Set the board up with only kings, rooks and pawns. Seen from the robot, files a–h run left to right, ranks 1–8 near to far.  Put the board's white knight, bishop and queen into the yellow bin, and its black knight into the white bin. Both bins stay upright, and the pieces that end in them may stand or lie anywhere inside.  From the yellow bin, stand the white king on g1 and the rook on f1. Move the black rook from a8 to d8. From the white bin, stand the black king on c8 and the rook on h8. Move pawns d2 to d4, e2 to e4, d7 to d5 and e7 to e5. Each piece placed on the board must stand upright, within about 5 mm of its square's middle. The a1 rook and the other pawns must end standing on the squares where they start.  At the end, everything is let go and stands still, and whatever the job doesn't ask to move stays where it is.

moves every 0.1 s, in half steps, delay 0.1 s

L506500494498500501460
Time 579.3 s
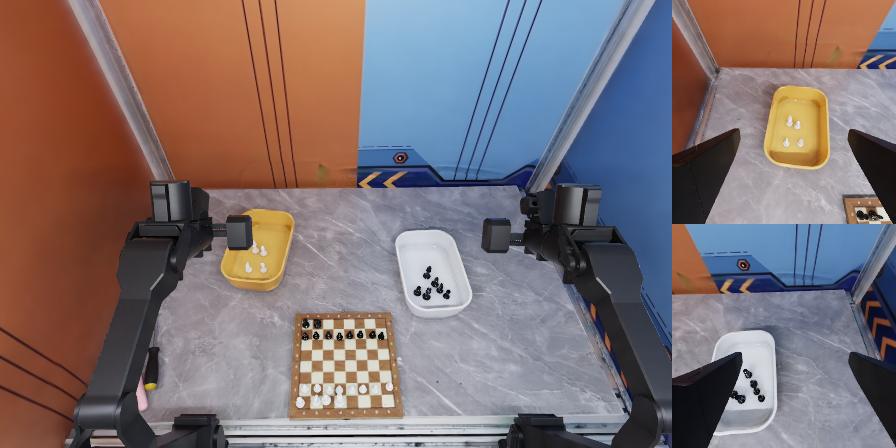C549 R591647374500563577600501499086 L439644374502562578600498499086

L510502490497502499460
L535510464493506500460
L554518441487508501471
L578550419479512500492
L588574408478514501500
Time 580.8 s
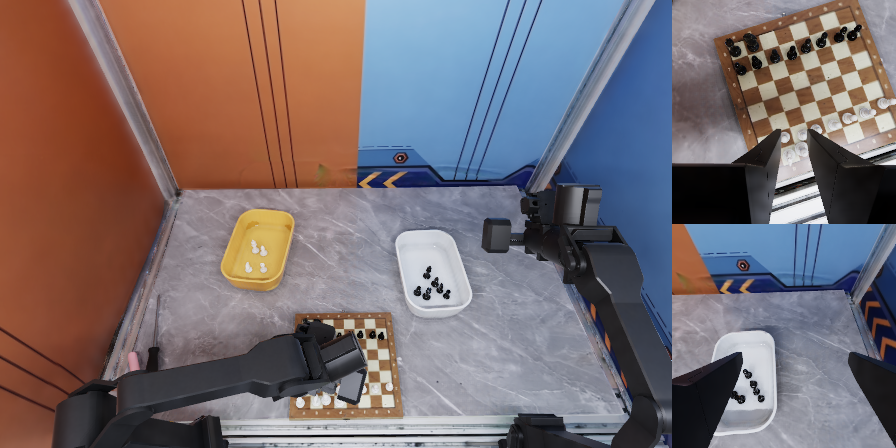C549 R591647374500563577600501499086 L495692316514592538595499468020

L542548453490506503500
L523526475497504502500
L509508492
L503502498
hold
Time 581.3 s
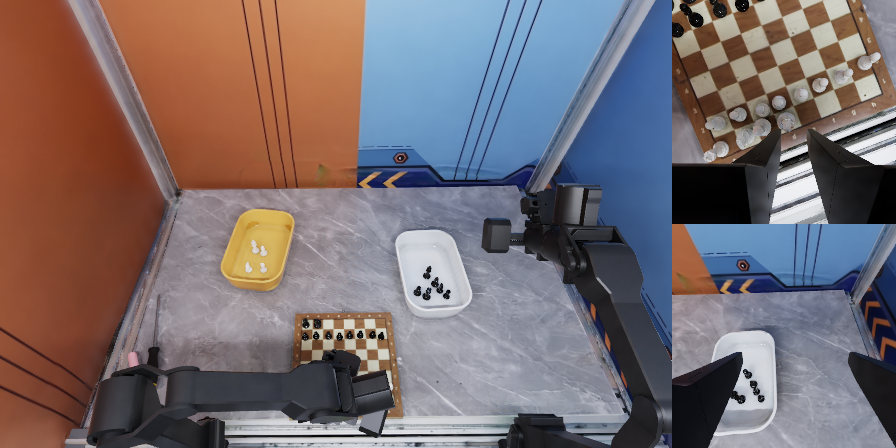C549 R591647374500563577600501499086 L503701308513594531593499464020

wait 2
L500506504
L501510509
L494522510499498503500
L497528511
L497526506
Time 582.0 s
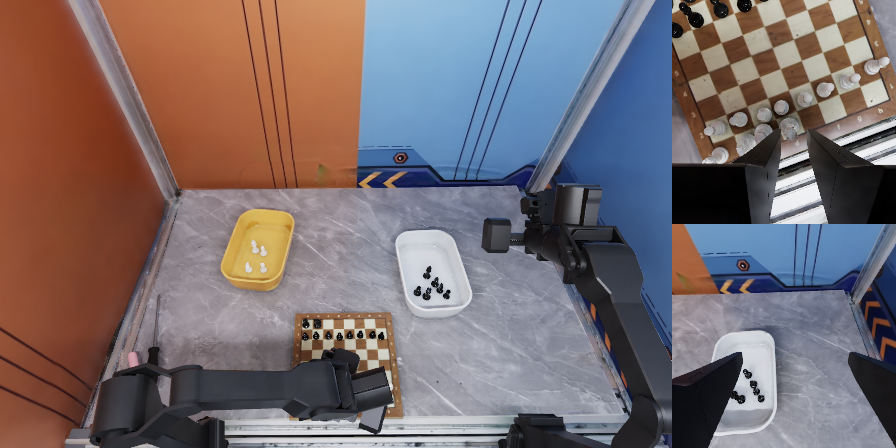C549 R591647374500563577600501499086 L503704309513594531594499465020

L501520502
L499512498
L498506501
L500502500500500500487
L500502500500500500487
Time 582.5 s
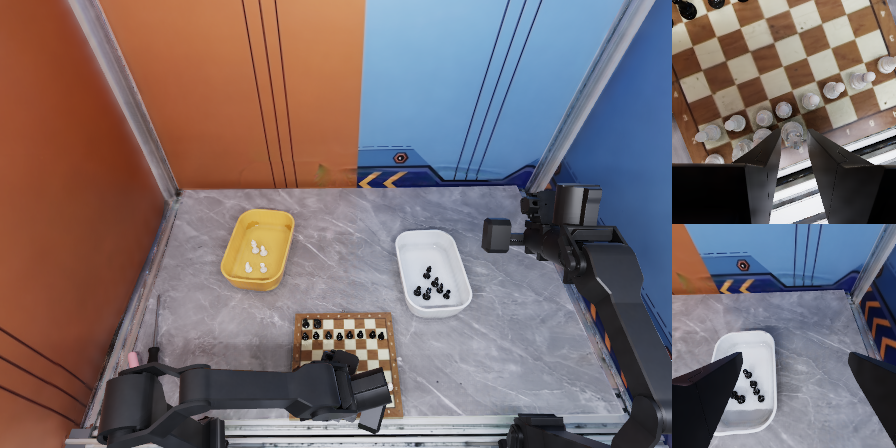C549 R591647374500563577600501499086 L503708310512594531594499465012

hold
hold
L498486501
L499472498
L500462500
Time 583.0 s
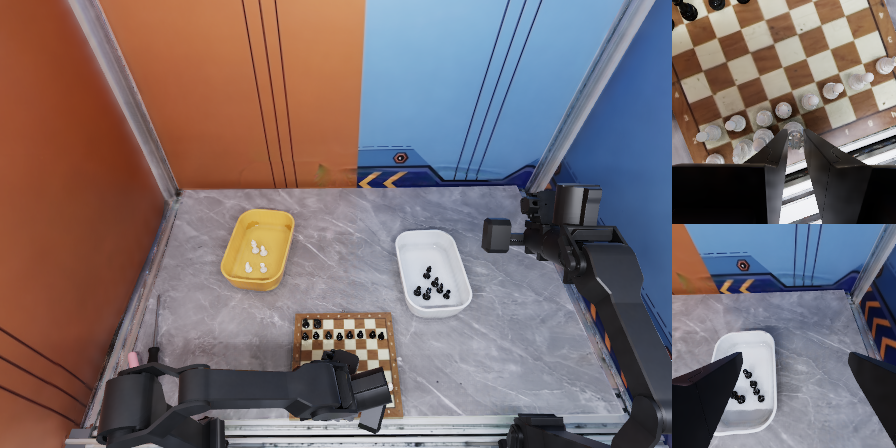C549 R591647374500563577600501499086 L503706310512594531594499466010

L503460501
L503476501
L500490500
hold
hold
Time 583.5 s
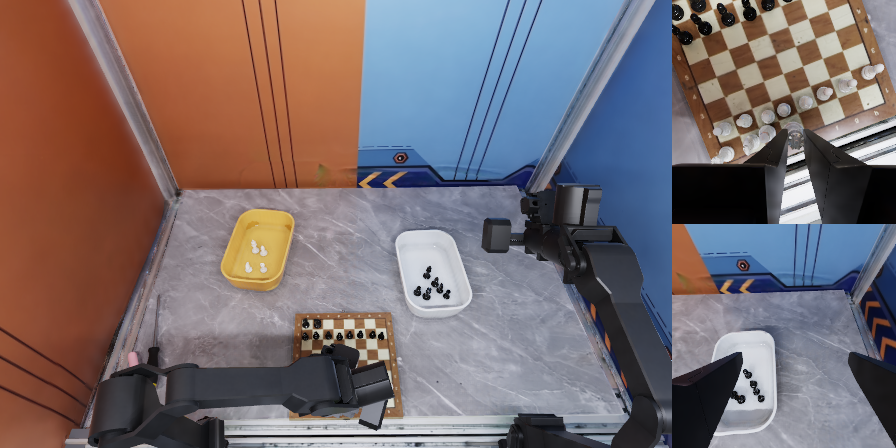C549 R591647374500563577600501499086 L503700310512594531594499465010

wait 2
L498482501
L499464503
L491450524
L479446544500502500500
L462466582
L450488607500504500500
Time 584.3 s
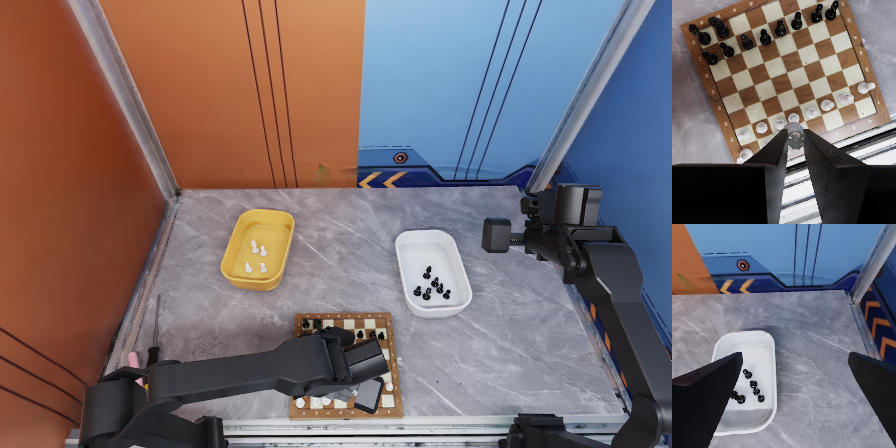C549 R591647374500563577600501499086 L500691317512594531594499465010

L442500623501506502500
L439498627503506501500
L440498629
L440498629500504500500
L441496631502506499500
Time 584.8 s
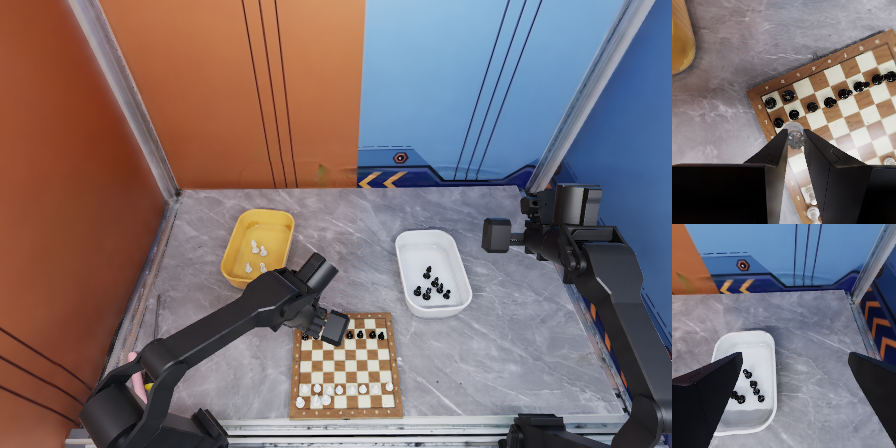C549 R591647374500563577600501499086 L485690347513594531593499462010

L441496631502506499500
L440498629
L438498630500504500500
L438496630
L440496629501506502500
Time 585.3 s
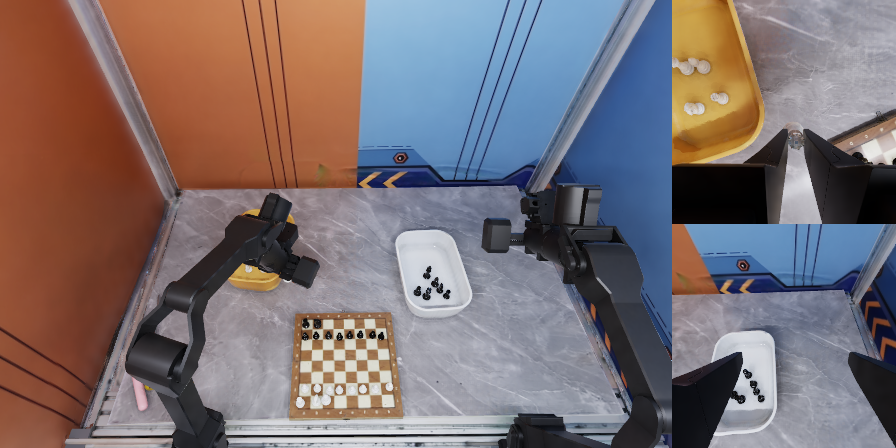C549 R591647374500563577600501499086 L469690380515594530591499459010

L444514620
L448528610502504499500
L466562577
L479584549
L494582522
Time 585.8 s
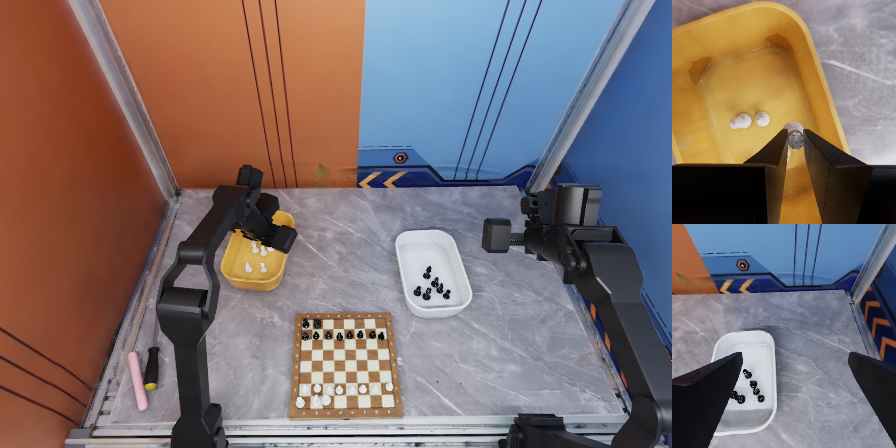C549 R591647374500563577600501499086 L457698405516594531590498456010

L497566506
L500538500
L501520502
L501506502500502500511
L499502503500502500511
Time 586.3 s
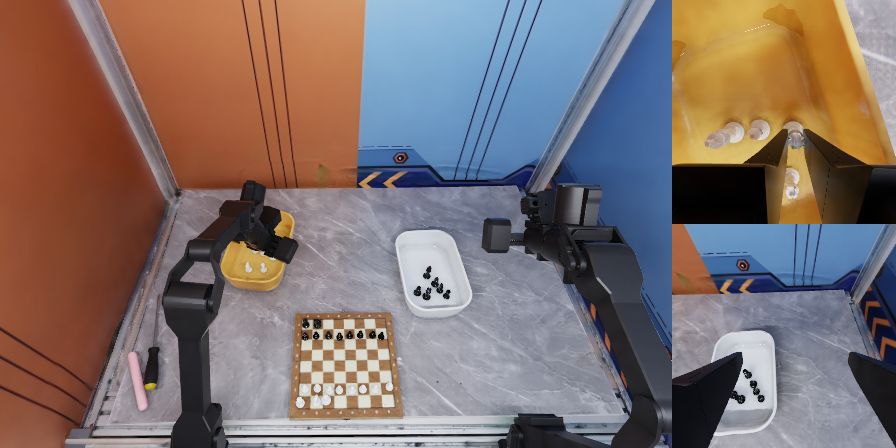C549 R591647374500563577600501499086 L457710406517594530590498456011

L500488500501500502508
L501474497
L490478483500496500500
L483486470
L476500449498492501500
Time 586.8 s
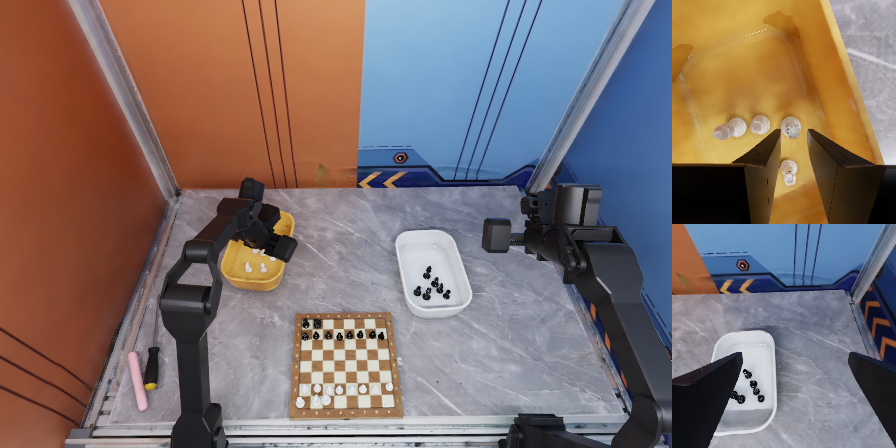C549 R591647374500563577600501499086 L456707404516594530590498456020

L471502438500490500500
L477508456500492500500
L486508476
L495506491
L498504497
